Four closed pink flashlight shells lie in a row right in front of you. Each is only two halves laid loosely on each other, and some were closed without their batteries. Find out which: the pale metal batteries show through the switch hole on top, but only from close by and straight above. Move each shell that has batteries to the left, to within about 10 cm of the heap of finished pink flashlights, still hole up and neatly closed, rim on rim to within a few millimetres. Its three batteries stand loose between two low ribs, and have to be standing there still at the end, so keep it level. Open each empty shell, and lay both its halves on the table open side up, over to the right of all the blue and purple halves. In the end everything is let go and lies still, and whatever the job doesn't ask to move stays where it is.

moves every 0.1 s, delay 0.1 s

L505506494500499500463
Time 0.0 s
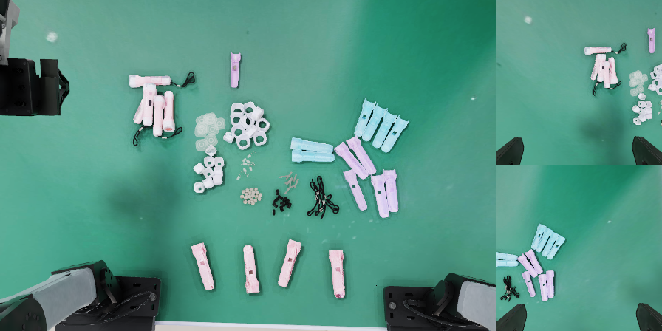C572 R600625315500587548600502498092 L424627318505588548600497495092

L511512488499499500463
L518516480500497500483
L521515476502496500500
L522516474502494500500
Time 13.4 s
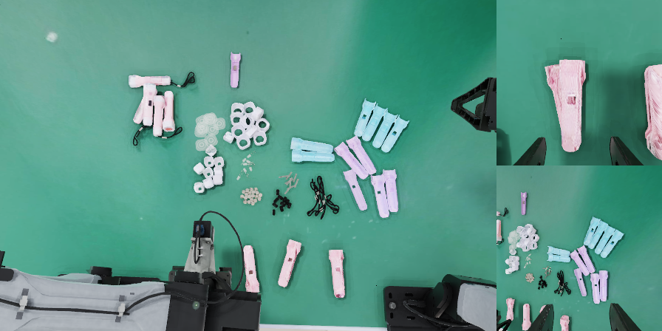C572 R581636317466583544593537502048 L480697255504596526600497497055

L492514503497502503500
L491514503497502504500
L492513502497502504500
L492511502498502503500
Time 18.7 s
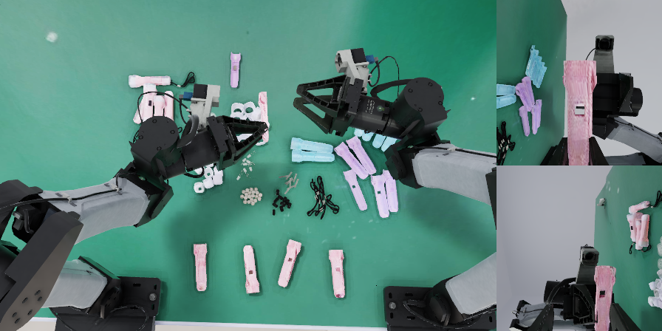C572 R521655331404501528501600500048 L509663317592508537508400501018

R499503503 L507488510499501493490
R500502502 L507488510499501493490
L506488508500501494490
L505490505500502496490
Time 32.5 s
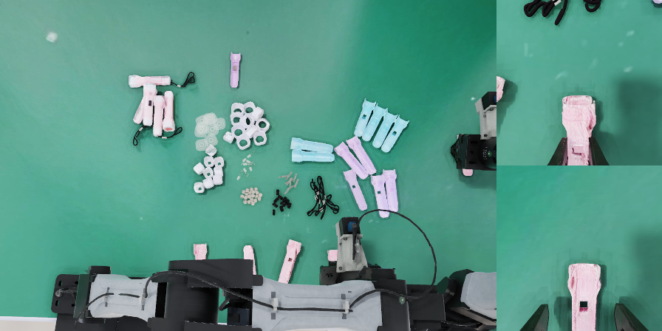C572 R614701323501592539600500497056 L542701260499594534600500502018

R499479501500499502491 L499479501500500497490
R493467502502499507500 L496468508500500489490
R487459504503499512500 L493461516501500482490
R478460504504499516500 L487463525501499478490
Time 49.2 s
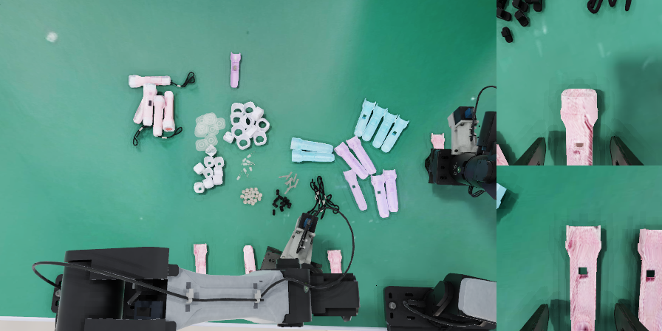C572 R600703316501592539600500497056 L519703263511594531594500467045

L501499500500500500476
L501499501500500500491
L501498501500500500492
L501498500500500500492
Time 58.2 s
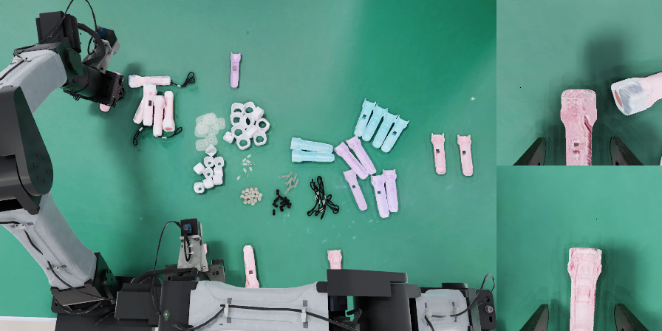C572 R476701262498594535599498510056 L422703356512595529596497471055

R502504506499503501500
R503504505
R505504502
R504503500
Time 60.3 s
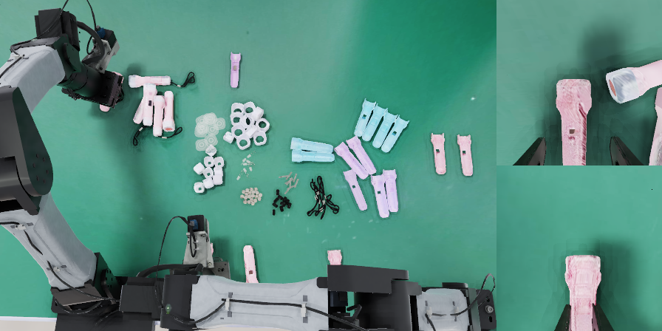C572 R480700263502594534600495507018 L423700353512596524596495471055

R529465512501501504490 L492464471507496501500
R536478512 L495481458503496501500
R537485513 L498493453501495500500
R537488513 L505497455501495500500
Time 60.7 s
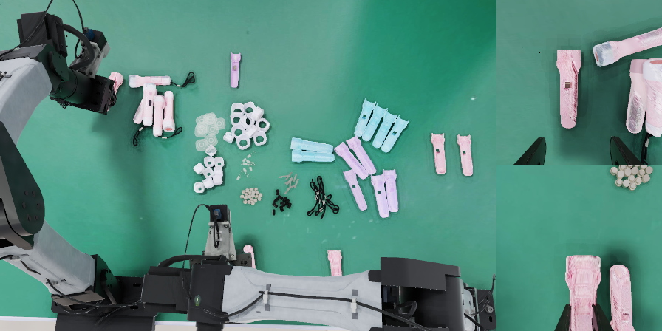C572 R490692266501594534600497504018 L423691344511595528596496473055

R537488513 L510496458502494501500
R537489512500498502490 L516495461503494501500
R537490512 L520497462502494502500
R537491512 L523498464502495502500
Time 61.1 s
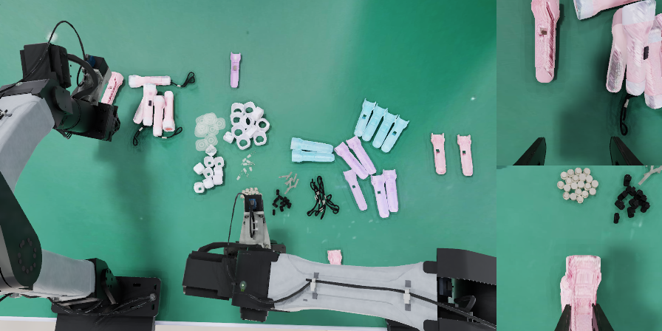C572 R504691270501594534600497503018 L427691330511595528597495478055

R536492511500498502490 L523499466502494502500
R536493511 L523500466502493502500
R536494510 L524500467502492502500
R537494510500498501490 L523501467502492503500
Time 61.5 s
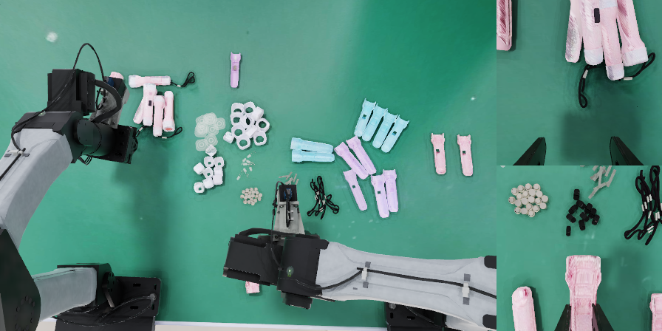C572 R518690275501594535600498502018 L437691319511595529598495479055

R536495510 L522502466501491503500
R536495510 L520503464500491503500
R536496510499497501490 L519504464501490502500
R536496509499497501490 L519504466501490502500
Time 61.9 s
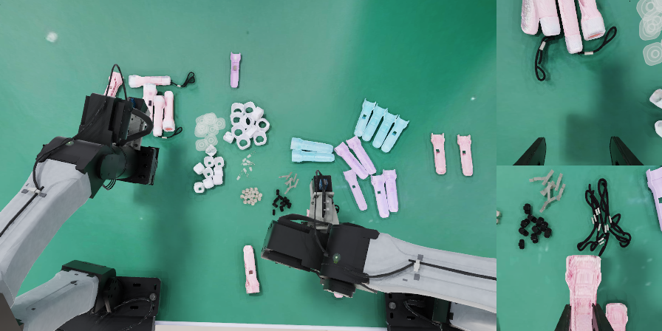C572 R532690279502594535600498500018 L448690309510595529598495481055

R535497509499496501490 L518504466501489503500
R535498508499496501490 L518505467501488503500
R535498508499495501490 L516505468502488503500
R535498508499495501490 L516504469503487502500
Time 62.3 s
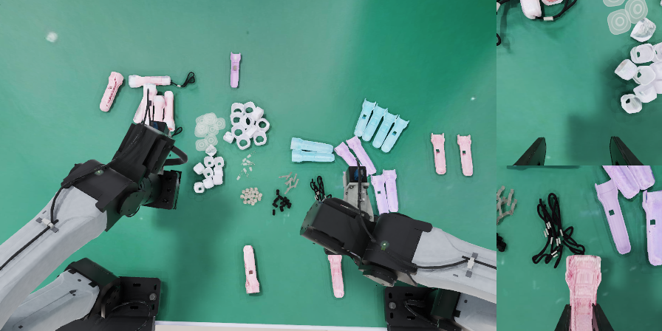C572 R546689282503594535600498497018 L459691297508596528599496483055

R535498508499495501490 L515504470503487502500
R534499508498494501490 L515504471504487502500
R535499507498493500490 L515504472504486502500
R535500506498492500490 L517504473504486502500
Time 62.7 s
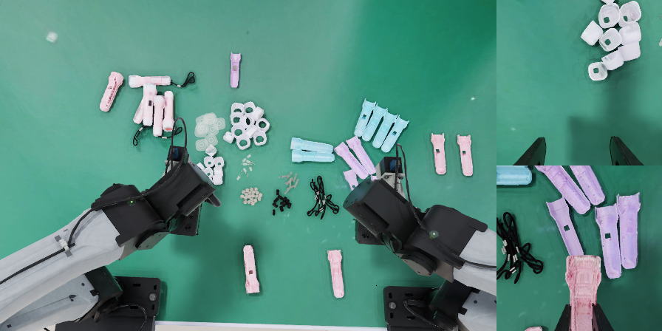C572 R560689287502593536600500494018 L468691285506596528599498487055

R535500505498492499490 L519502476505486501500
R535501504497491499490 L523498479506487499500
R534501503497490500490 L525497480506487498500
R533501502498489500490 L525497479506488498500
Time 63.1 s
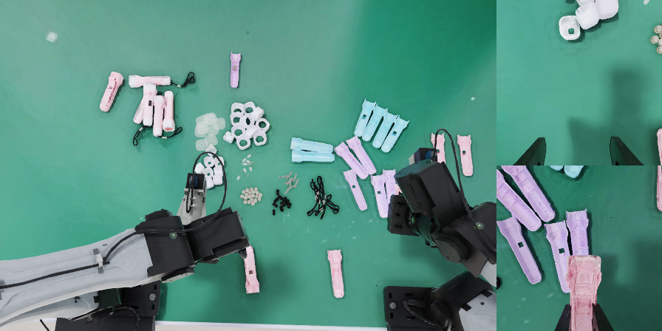C572 R577689291505593536599499490018 L477693273501596528600501493055

R532501501498489501490 L526497478506488498500
R531501501498488501490 L526498478506489498500
R530500502499488502490 L526498478506489497500
R529500502500487502490 L526498478505490497500
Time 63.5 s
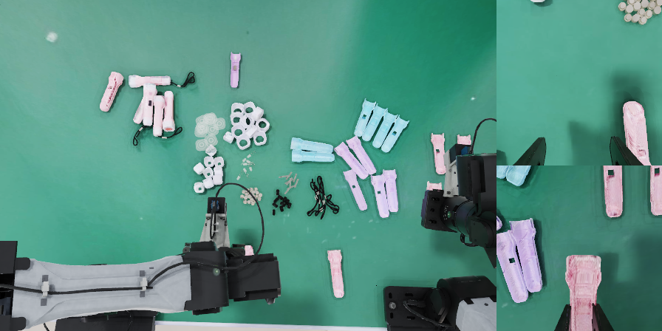C572 R592689291507594533599498488018 L487693263499596529600501499055

R528498504501487502490 L526498477505490498500
R528499505501487502490 L527498477505491498500
R529499507502488502490 L527499477505492498500
R529501511505488502490 L524499481504493497500
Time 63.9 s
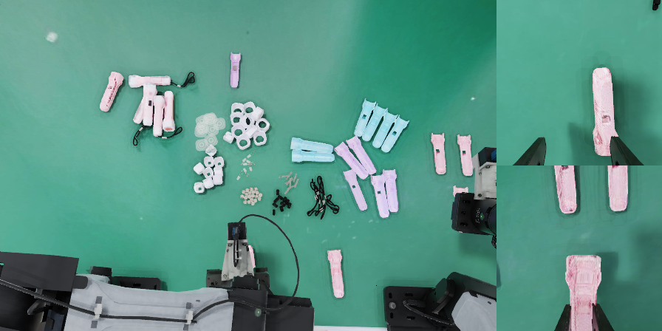C572 R603691289506595530599498488018 L496693254497595530600502504055

R526501514506489501490 L519499485504494498500
R516498513506489501490 L511499492504495498500
R509501512506490501490 L507499495503496499500
R508502514507492500490 L504499498503497499500
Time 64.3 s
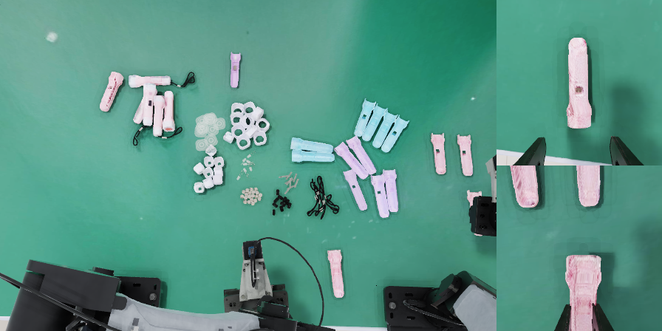C572 R611696289503596529600499492018 L502694248497595531600500509055

R505506511505494501490 L504499498503499499500
R500505506503495502490 L502499499
R496507503503496503490
R495507504503496503490 L499499503
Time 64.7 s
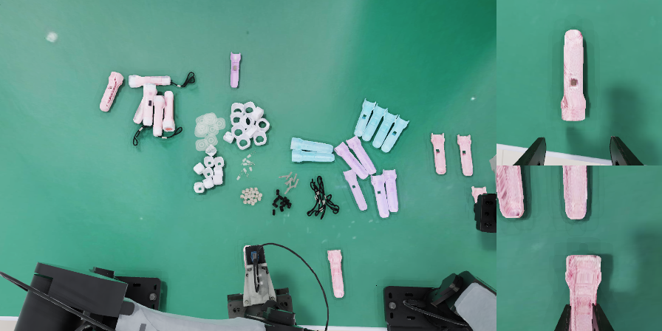C572 R615698291504595531600498494018 L504694246497595532599499511055

R494508504502496503490 L499499503
R495508504502496503490 L499499503
R495505504503497502490 L499499503
R494505503503497502490 L499499503
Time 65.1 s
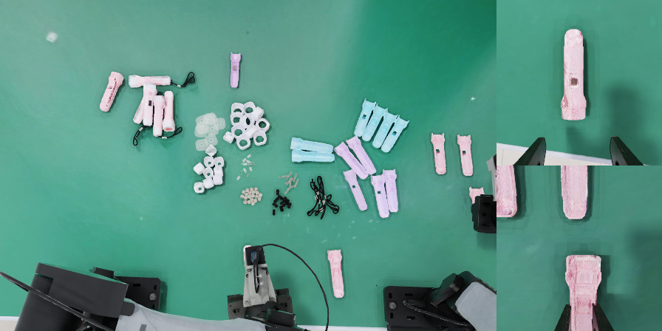C572 R615701292504595531600498495018 L504694246497595532599499511055

R494505503503497503490 L499500503
R495504504502497503490 L499500502
R495502504502497503490
R495500504503497502490
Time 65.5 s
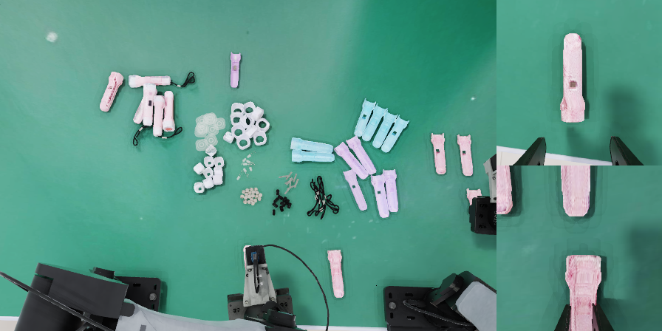C572 R615703291504595531600498495018 L504693247498594534599499511055

R495499504503497502490
R495499504503497502490
R495499504503497502490
R495499504503497502490
R495499504503498502490
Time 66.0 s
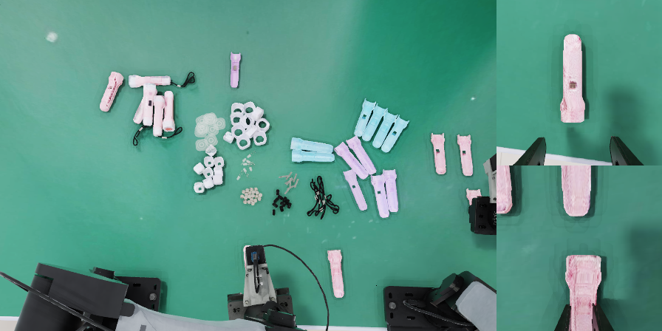C572 R615703292503595532600498496018 L504693247498594534599499511055

R496499503502498502490
R499498501
hold
R502499500
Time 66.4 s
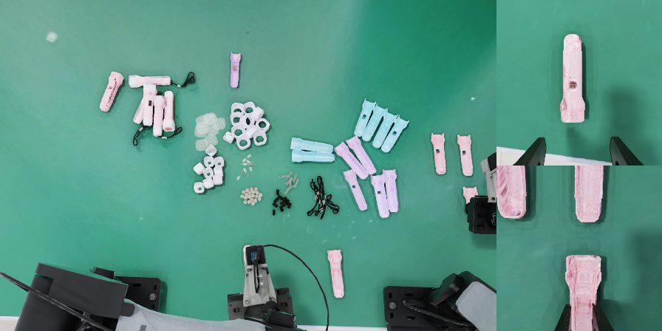C572 R613703292500594534600501498018 L504693247498594534599499511055

R502499500
R502499500
R502499500
R502499500
R502499500
R502499500
R502499500
R502499500
R502499500
R501498501
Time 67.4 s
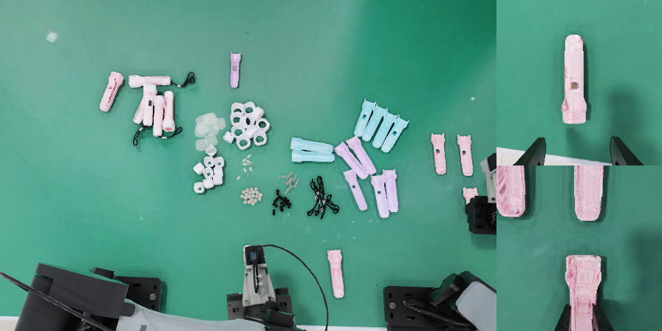C572 R613703292501594534600500498018 L503694247497594534599499511055

R501498501
R501498501
R501499502
R501499502
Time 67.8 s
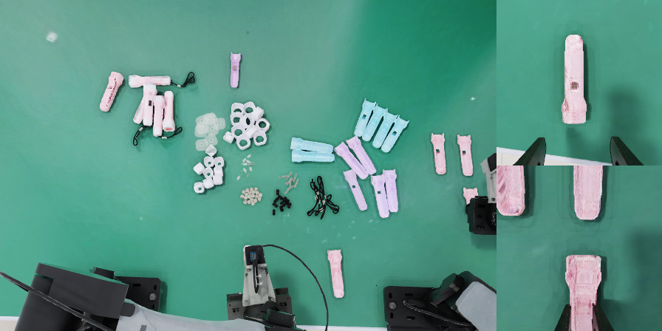C572 R613703292501594534600500498018 L503694247497594534599499511055

R501499501500500500538 L499503507
R501499501500500500538 L497505514
R500500501500500500522 L496508523
L498507527
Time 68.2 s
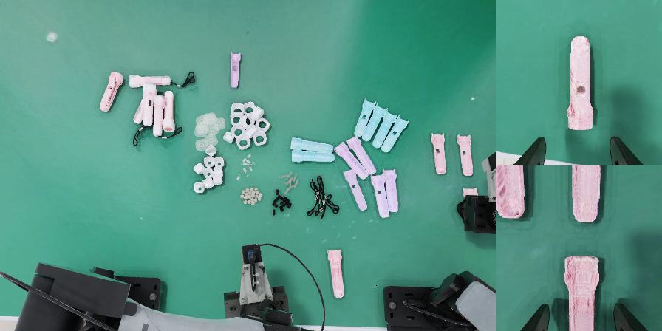C572 R614702292501594534600500498055 L502696249495594534599501511055

L499503522
L500502518
L502502517
L501503517
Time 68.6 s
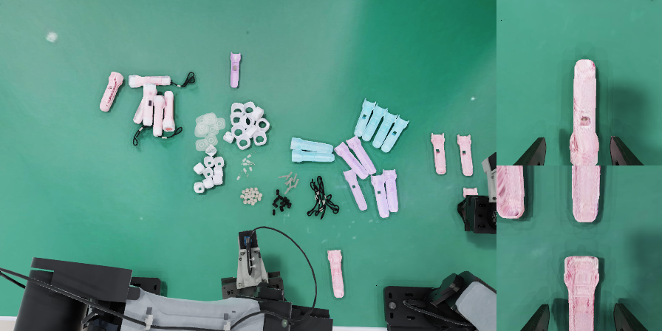C572 R614702292501594534600500498055 L500699254495594533599501512055

L502500514
L503500511
L504501510
L503502511
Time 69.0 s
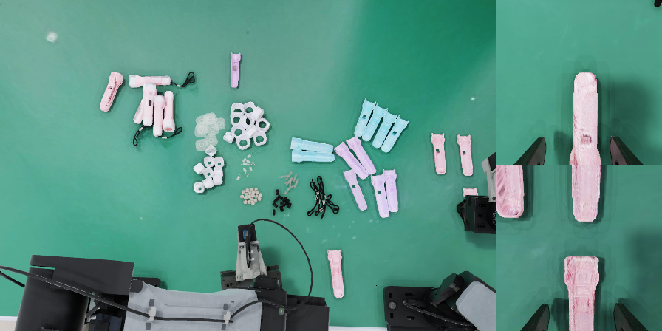C572 R614702292501594534600500498055 L500701257495594533599501511055

L502502510
L502503509
L502504508
L502503508
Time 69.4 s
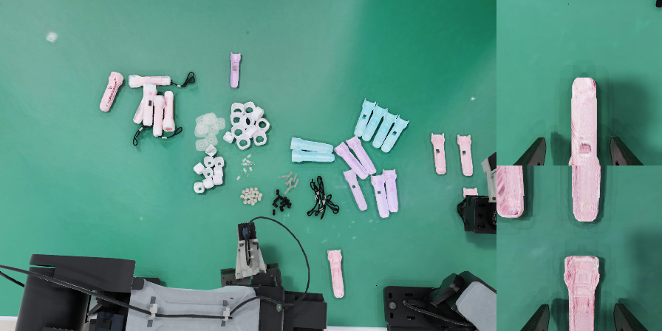C572 R614702292501594534600500498055 L500702257496594533599500511055

L501502507
L502501507
L502500507
L502500507
L502500507
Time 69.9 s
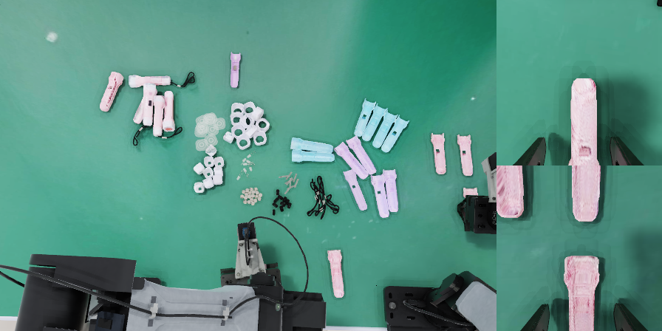C572 R614702292501594534600500498055 L500703257497594533599500511055

L502500506
L501501504
L501501502
hold
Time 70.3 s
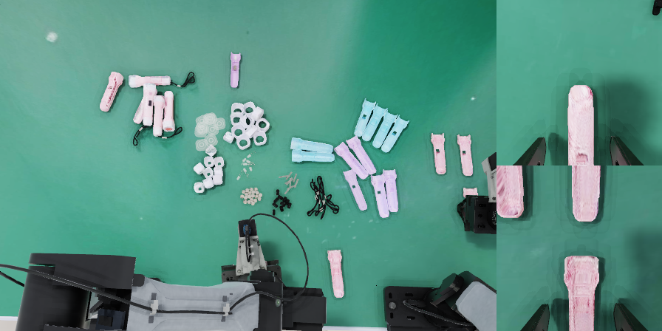C572 R614702292501594534600500497055 L500703259497594534599499510055

hold
hold
hold
hold
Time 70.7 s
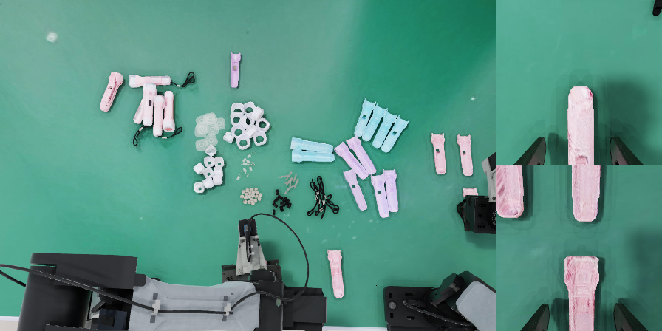C572 R614702292501594534600500497055 L500703259497594534599500510055

hold
L500500500500500500460
L501499500500500500460
L500500500500500500476
L501499500500500500491
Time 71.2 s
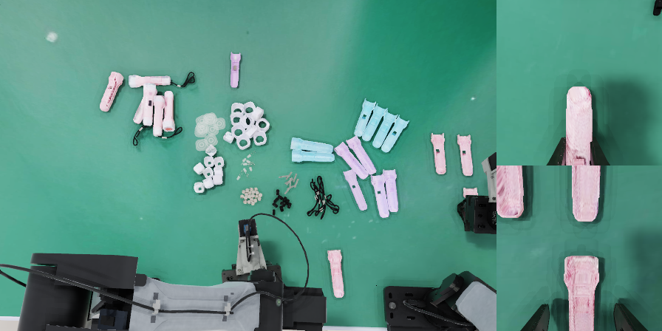C572 R614702292501594534600500497055 L500703259497594534599500510019

L500499500500500500492
L500499500500500500492
R500490500 L500489500
R499480499 L500479500
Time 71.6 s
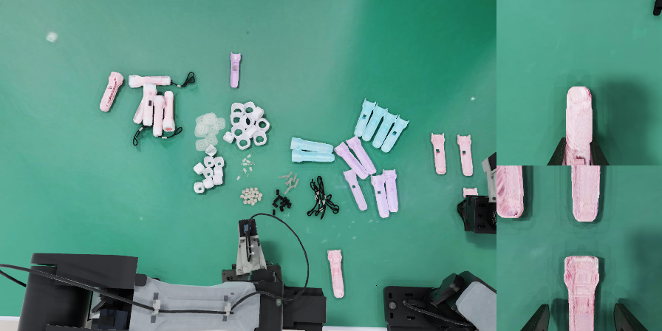C572 R613702292501594533600500497055 L500703259496594534599500510018

R493468501 L498468505500502498490
R489461505503499498500 L497460509500503495490
R477468505503499498500 L490461516500504494490
R470476503503500498500 L484468520500505495490
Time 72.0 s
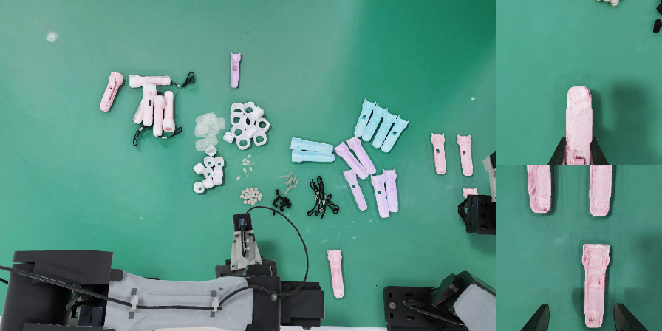C572 R609694291499595532600501499055 L497696261495594534600502510018

R464484500 L475479524500506498490
R463489497501503499500 L466488525500508501490
R463496494500505500500 L464494525500509502490
R463500491499506500500 L465496524500509501490
